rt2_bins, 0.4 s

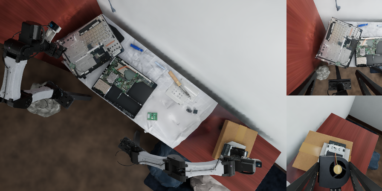R 360 -798 163, 32 -54 -78, -85 -52 1, 73. L 271 356 302, 43 0 -90, 0 -100 0, 94. Camera 282 -170 1265, 3 2 -100, 59 -81 0

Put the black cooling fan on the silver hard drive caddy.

0 133 121 119 128 128 128 112 128 128 128 128 128 128 0
